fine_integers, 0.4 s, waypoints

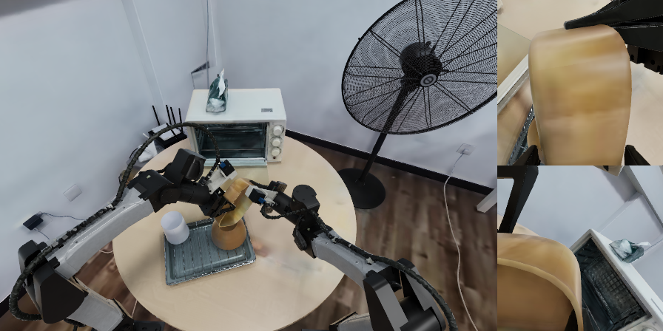R 362 -50 293, 64 77 0, 54 -46 71, 3. L 307 27 278, 34 -62 -71, -82 -57 10, 63. Camera -122 -64 873, 70 4 -72, 5 -100 -1
36237,-4988,29302,-14664,-16029,-21765,262,30747,2728,27810,22934,-11446,8710,6282

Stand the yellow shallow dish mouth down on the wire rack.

36279,-5021,29325,-14604,-16043,-21739,0,30764,2708,27593,22931,-11446,8703,3915
